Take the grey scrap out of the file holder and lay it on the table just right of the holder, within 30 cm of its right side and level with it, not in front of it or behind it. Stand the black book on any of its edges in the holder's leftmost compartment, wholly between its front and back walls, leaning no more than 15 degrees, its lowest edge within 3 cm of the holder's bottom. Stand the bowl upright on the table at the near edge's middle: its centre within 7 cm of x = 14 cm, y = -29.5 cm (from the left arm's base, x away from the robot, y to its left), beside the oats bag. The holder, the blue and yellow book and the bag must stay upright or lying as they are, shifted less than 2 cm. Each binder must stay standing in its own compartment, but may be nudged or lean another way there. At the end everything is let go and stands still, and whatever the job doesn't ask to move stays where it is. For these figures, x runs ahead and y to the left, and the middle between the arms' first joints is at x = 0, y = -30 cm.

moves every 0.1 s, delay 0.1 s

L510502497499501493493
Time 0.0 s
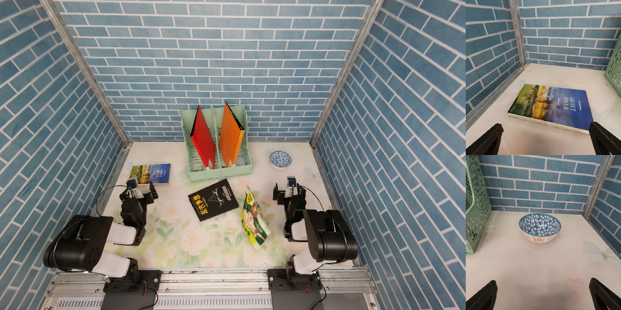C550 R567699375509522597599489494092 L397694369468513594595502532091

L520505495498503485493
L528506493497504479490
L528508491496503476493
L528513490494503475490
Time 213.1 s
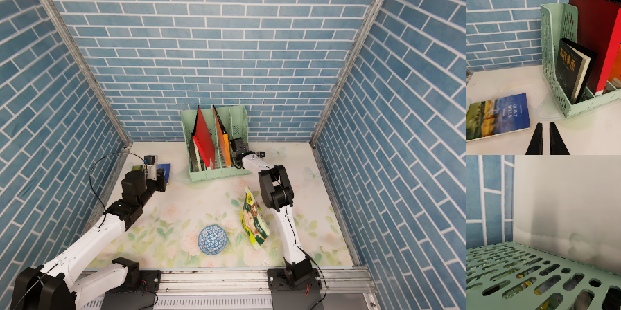C550 R519717432516568571514570430088 L428670372510535593599501489008

R498515494495499501500
R498515494495499501500
R498514494496498501500
R499513495496499500500
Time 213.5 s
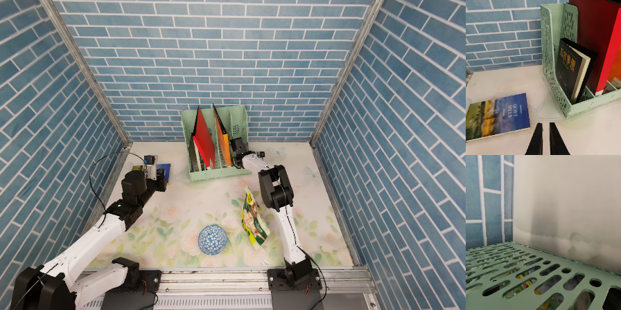C550 R519717432516569571513570430088 L428670372510535593599501489008

R499513496497499500500
R498512497
R498512498498499501500
R498512498
R498512499499499501500
R499513499
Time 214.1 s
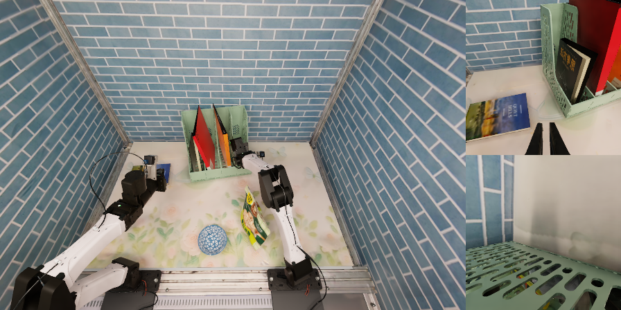C550 R519717432516569571513570430088 L428670372510535593599501489008

R498513500499499500500
R499512500500499500500
R499512500
R499512500500499500500
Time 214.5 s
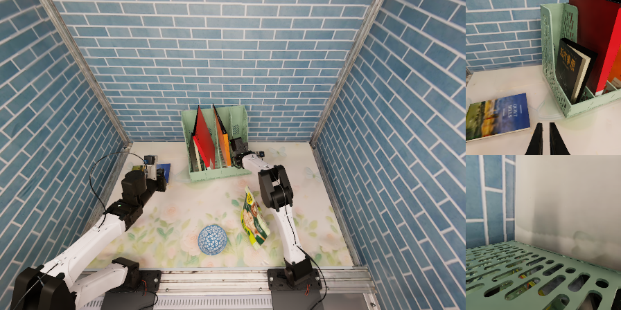C550 R518717433515568572512571431088 L428670372510535593599501489008

R500512500
R500512500500499500500
R500512500
R501512500
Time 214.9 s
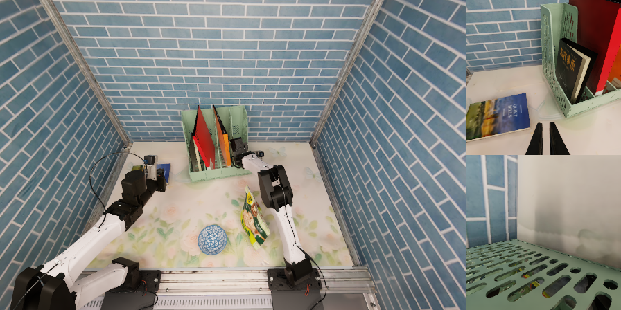C550 R518717434514566573512572432088 L428670372510535593599501489008

R501512500500499499500
R501512500
R502512499
R503513498
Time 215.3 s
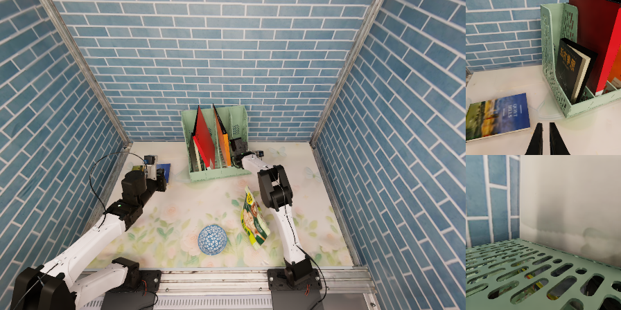C550 R517717435513565575511574433088 L428670372510535593599501489008

R502513497
R502513497
R502513497
R503513497
R503513497
R503513497
R504513496498500498500
R505513496498501497500
R506513496498502496500
R508513496499502496500
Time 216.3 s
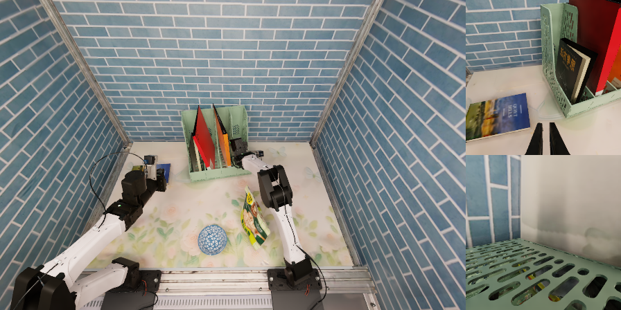C550 R517717435513565575511574434088 L428670372510535593599501489008

R509513496499503495500
R510512496499504495500
R511512495498504494500
R512512495498505494500
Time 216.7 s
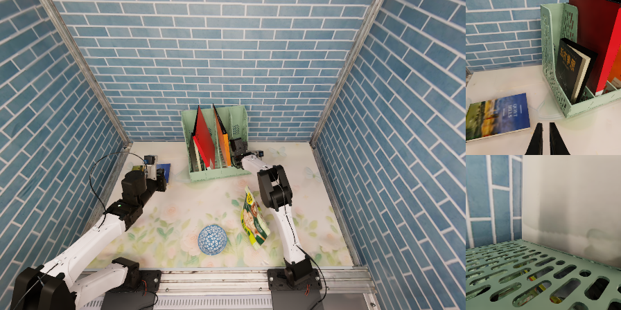C550 R517717435514564576511575435088 L428670372510535593599501489008

R513512495498505493500
R513512495499505493500
R514511495499505493500
R514511495498505493500
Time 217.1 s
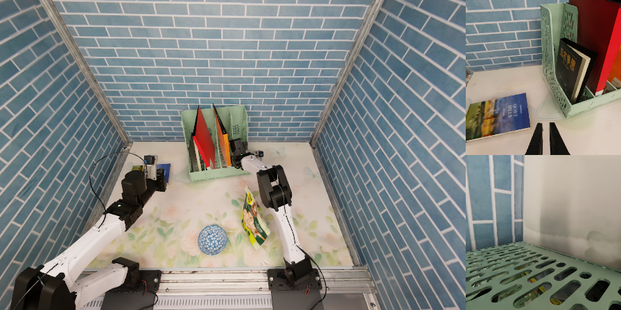C550 R518717436517562576510576436088 L428670372510535593599501489008

R515511494498505493500
R515511494498505493500
R514511494498505493500
R513511493497504494500
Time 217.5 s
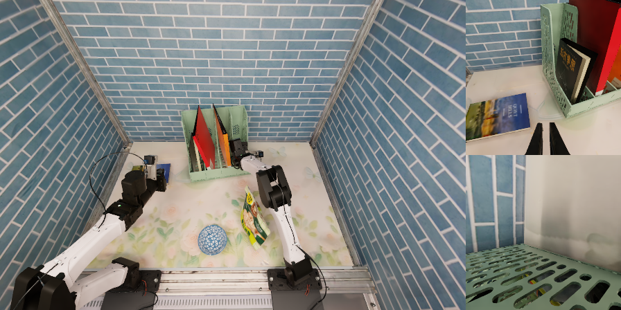C550 R518717436519561577510577437088 L428670372510535593599501489008

R511511493497504494500
R511511493497503494500
R511511493497503494500
R512511494497503494500
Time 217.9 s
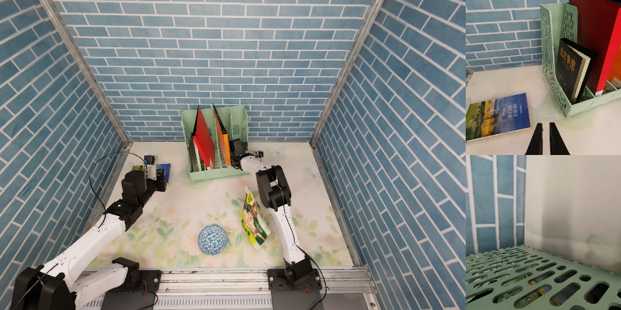C550 R519717436521560577510577437088 L428670372510535593599501489008

R510511493497502495500
R510511494496502495500
R509511494496502496500
R509511494496501496500
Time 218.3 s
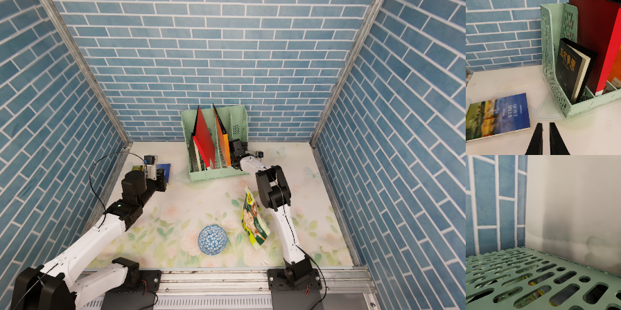C550 R519717436522559577510577438088 L428670372510535593599501489008

R509511494496501496500
R510511495496502496500
R512511495497502496500
R513510496497502495500
R513510497498503495500
R512510498498502496500
R512510499498502496500
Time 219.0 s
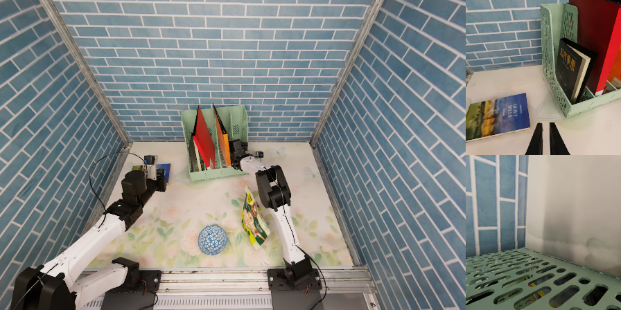C550 R519717436523559577510578438088 L428670372510535593599501489008

R511510500498502497500
R511510500499502497500
R510510501
R510510502500502498500
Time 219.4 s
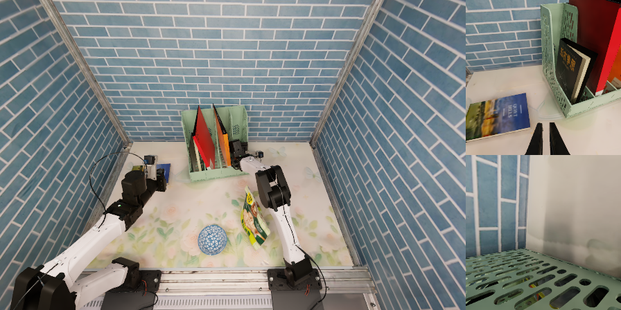C550 R519716436524558578511578438088 L428670372510535593599501489008

R509510502
R509510503
R509510503500501500500
R508510503
R509511503
R509511503
R509511503
R509511503
R509511503
R509511502
R509510503
R509511502
R507509502500501500496
R506507502
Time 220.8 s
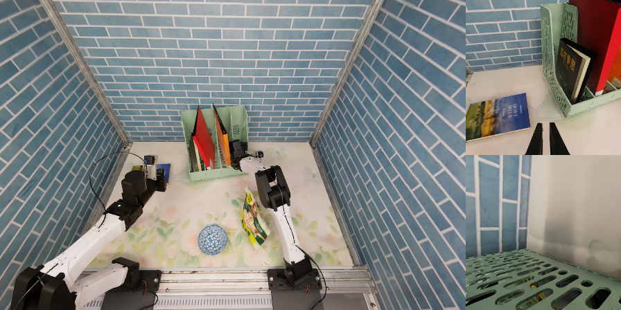C550 R520716436525557578512578439087 L428670372510535593599501489008

R505506502501501500487
R504505502501501500489
R504505502501501501483
R504505502501501501488
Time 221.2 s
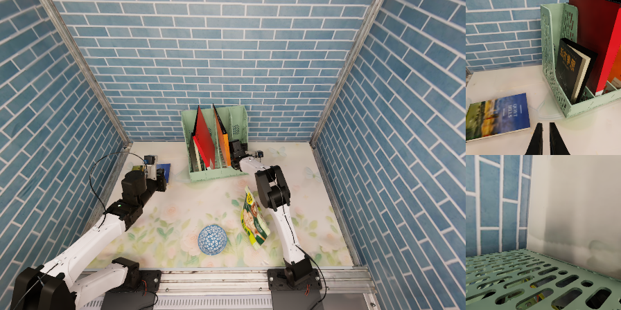C550 R519716436525557578513578439071 L428670372510535593599501489008

R504505502501501501494
R504506501
R504505501
R504506501
R504506501500501501489
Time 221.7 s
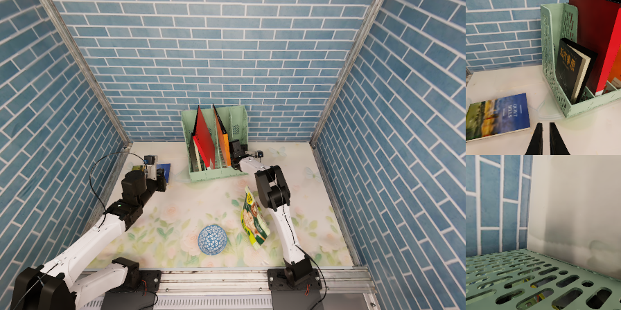C550 R519716436525557578513578439062 L428670372510535593599501489008

R504505501500501501489
R504506501500501501494
R505506501
R504506501
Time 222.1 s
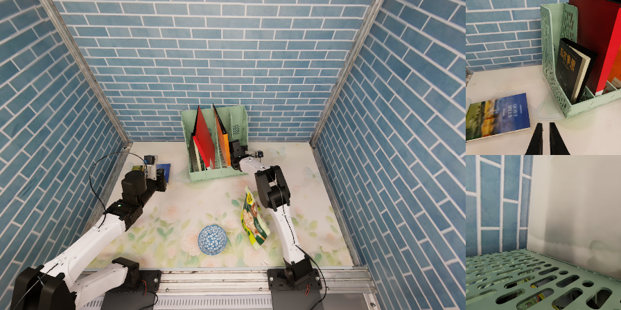C550 R519716436525557578513578439052 L428670372510535593599501489008

R504506501
R504506501500501501490
R504505501500501501490
R504505501500501501495
R504506501
R504506501
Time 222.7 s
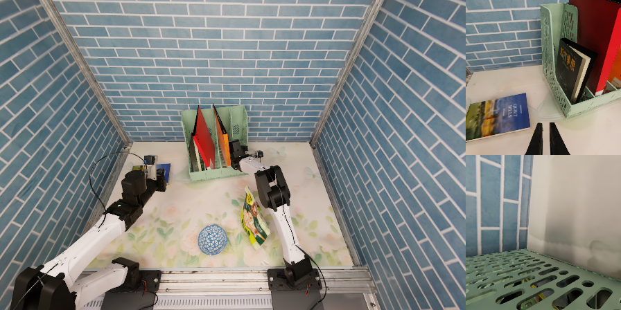C550 R519716436525557578513578439042 L428670372510535593599501489008

R504506501
R505506501
R504506501
R504506501
R504506501
R504506501
R504506501
R504506501
R504506501
R501498501500499503500
R498491500499497504500
R494485499499495506500
R491477499499493507500
R489473503500491509512
R487470507502490510512
R485466511504489511517
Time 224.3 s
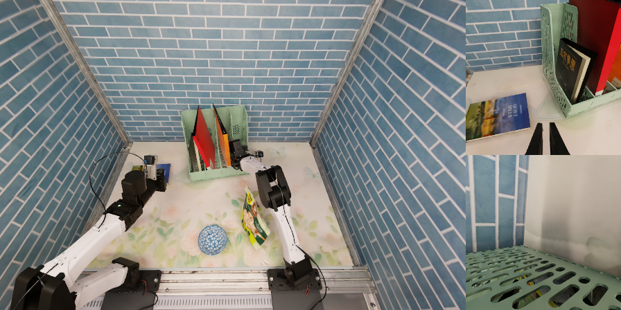C550 R519717436521560577514576437051 L428670372510535593599501489008

R484462515506489512511
R483459518508488513516
R482456520509488513511
R482457521510489512511
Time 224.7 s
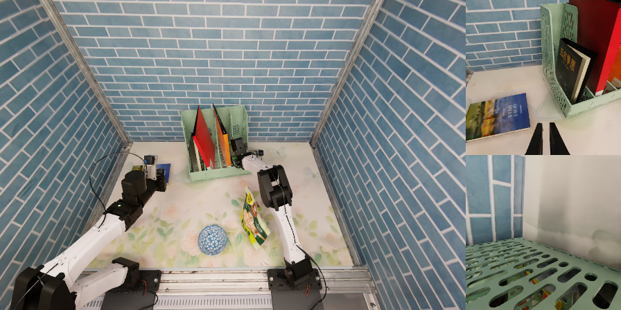C550 R516717437511564576514575435072 L428670372510535593599501489008

R483458522511490511506
R486460520511493508500
R487462520511493507506
R488462521512494507506
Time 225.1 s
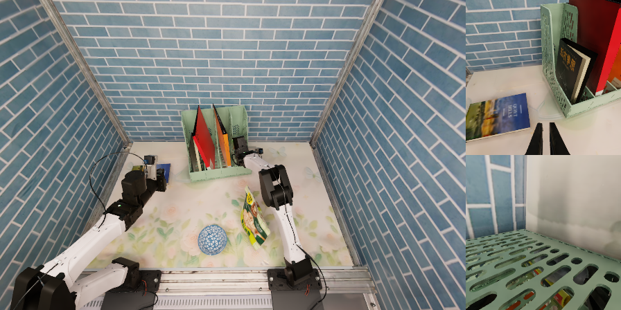C550 R514716439501565576512576436081 L428670372510535593599501489008

R488462521512494506500
R489463522512494506506
R488463522512494507506
R489464521512494507500
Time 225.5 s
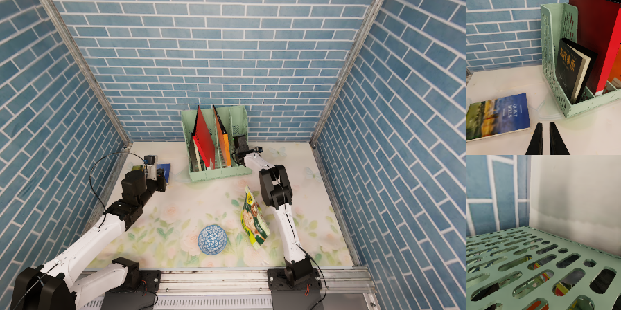C550 R513716441497564577513577437089 L428670372510535593599501489008

R490465518511495506500
R491466515511496505500
R491466514511497505500
R492466514510497505500
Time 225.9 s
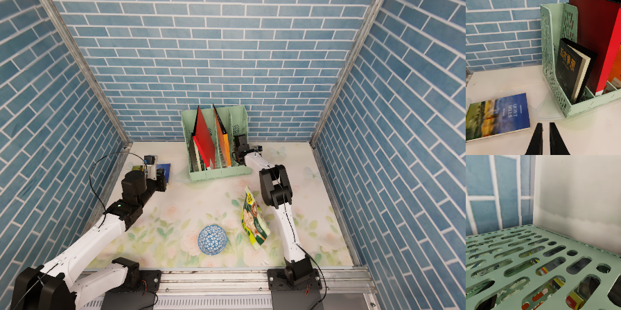C550 R512716443495563577512577438091 L428670372510535593599501489008

R492466514510497505500
R493467513510498504500
R496470511509499503500
R498475508507500502500
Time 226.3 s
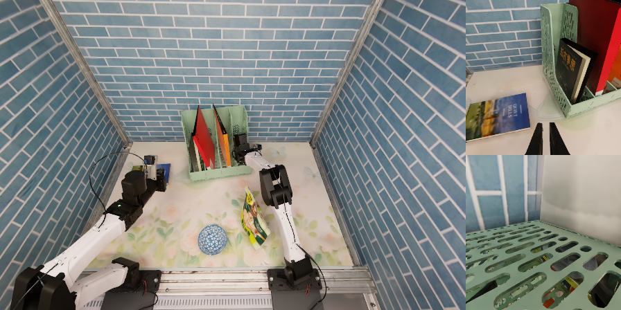C550 R510713444491561579512580440091 L428670372510535593599501489008

R498480505506500501500
R499485502504500501500
R500490500
R501493499
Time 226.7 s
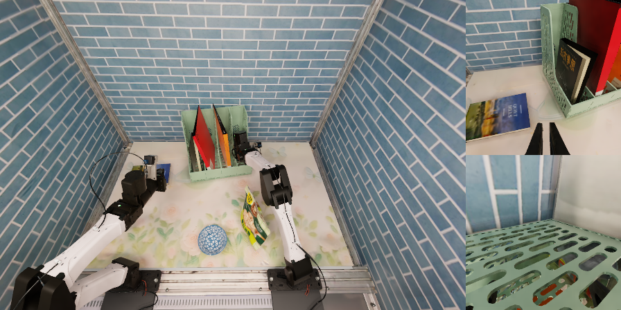C550 R510710447490556582511583445091 L428670372510535593599501489008

R500494498
R500494498
R501495498
R501497498
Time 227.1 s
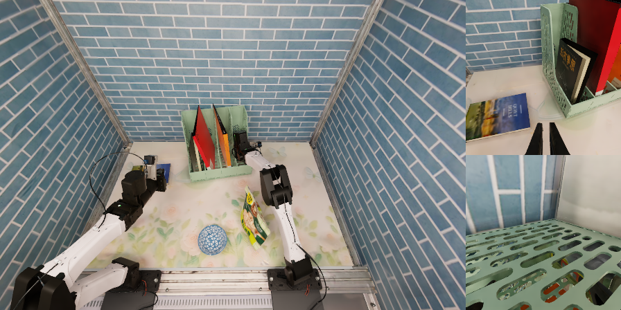C550 R510708447490555583510583446091 L428670372510535593599501489008

R501501498
R501505498
R501507498
R501506498
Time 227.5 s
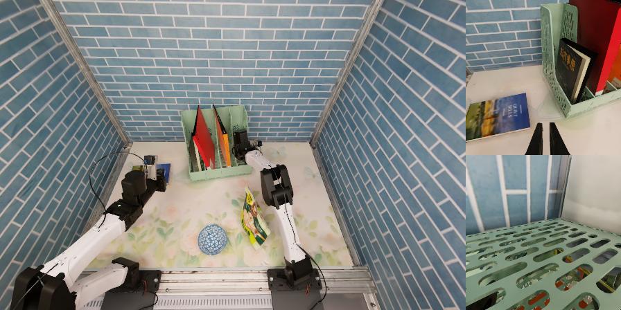C550 R510707447490555583510584446091 L428670372510535593599501489008

R501504499
R501503499
R501502500
R500502500
hold
R503502497498503497500
R506502494497506495500
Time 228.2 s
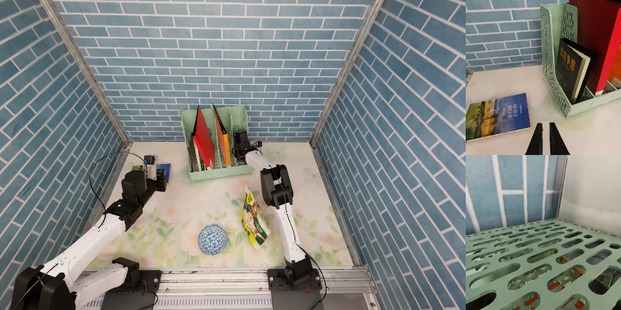C550 R510708446490555583510583445091 L428670372510535593599501489008

R509502492496509494500
R509499491497510493500
R507498493498510493500
R507497496499510493500
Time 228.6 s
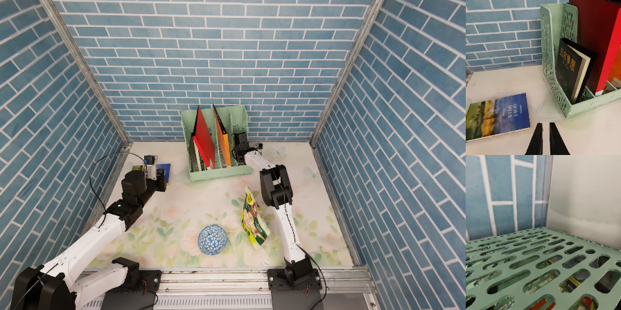C550 R513711444499560580511580441091 L428670372510535593599501489008

R509496499499510493500
R509498502499510493500
R509506501498509492500
R509517499496509491500
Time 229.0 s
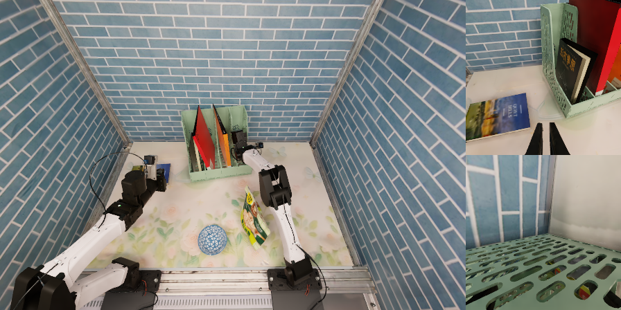C550 R515706444509559580510580441091 L428670372510535593599501489008

R508531498493508491500
R508539498492508492500
R507538498492507493500
R507534498493506493500
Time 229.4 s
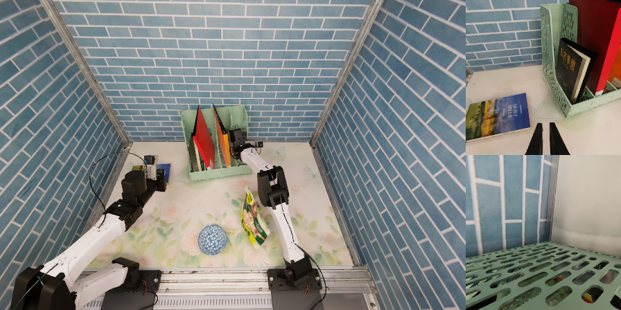C550 R516707444517559579511578439091 L428670372510535593599501489008

R506531498493504494500
R505531497494503495500
R504530496494502496500
R504531496495502496500
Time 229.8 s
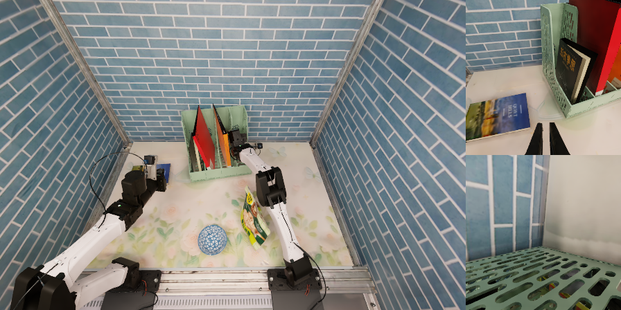C550 R517711444521561576511576436091 L428670372510535593599501489008

R503531497495502496500
R503531497495502496500
R503532497495502496500
R503530497495501497500
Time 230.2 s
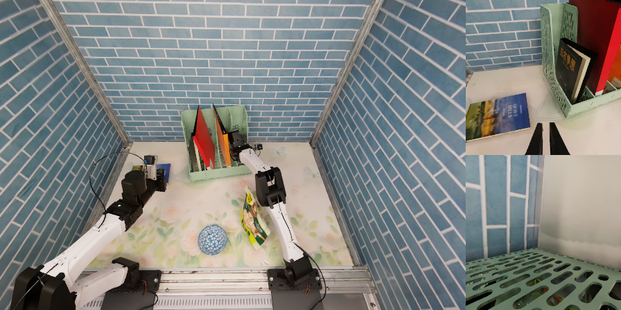C550 R518713444522563575512574434091 L428670372510535593599501489008

R502525498496501497500
R502522498497501497500
R502522498497501497500
R502522498497501497500
R502522498497501497500
R502522498497501497500
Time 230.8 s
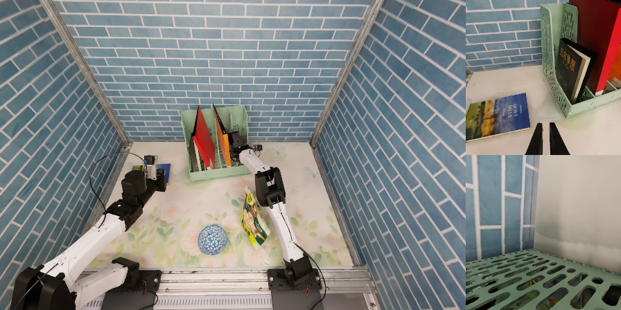C550 R518715444522563574512574434091 L428670372510535593599501489008

R502520498497501497500
R502513499
R501513498
R501513498
